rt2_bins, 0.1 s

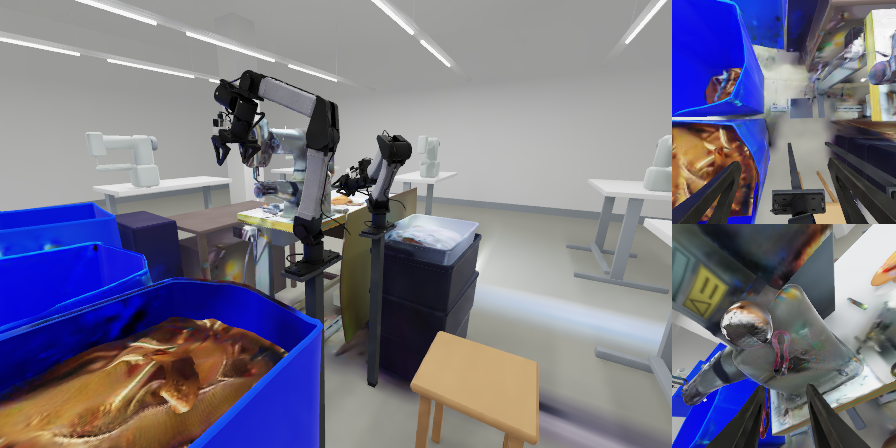R 285 -331 159, 97 0 -23, -16 -72 -68, 45. L 283 276 320, 48 0 -88, 0 -100 0, 92. Camera -524 910 369, 53 -81 -26, -84 -55 0

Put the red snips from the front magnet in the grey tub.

0 128 127 126 130 126 127 132 128 128 128 128 128 128 0
